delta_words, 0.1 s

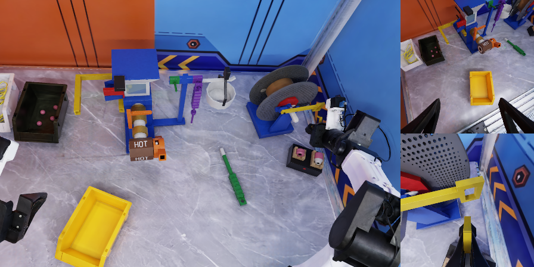R 462 729 485, -3 64 77, 100 3 2, 7. L -234 507 170, 24 73 64, 94 0 -34, 86. Camera 847, 12 85 51, 99 -14 0

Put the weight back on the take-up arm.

R right 2 up 3 away 1 tipaway 1 tipright 1 close 7 L right 0
